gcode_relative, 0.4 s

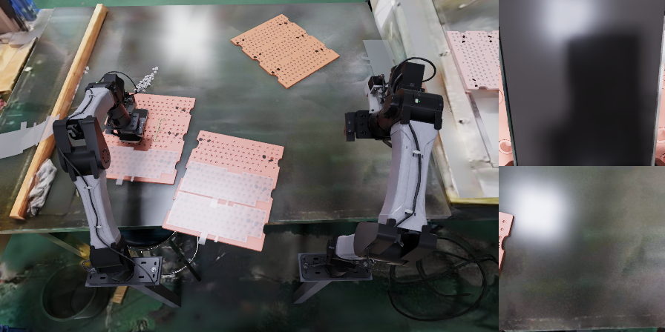R 273 -358 307, 47 -1 -88, -1 -100 0, 92. L 476 363 35, 12 2 -99, -5 -100 -2, 79. Camera -194 -45 932, 51 -2 -86, -2 -100 1

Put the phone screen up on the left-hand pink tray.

T2 G91 G1 X5.2 Y-0.5 Z-10.9 A-0.2 B-0.3 C0.2 S37.9
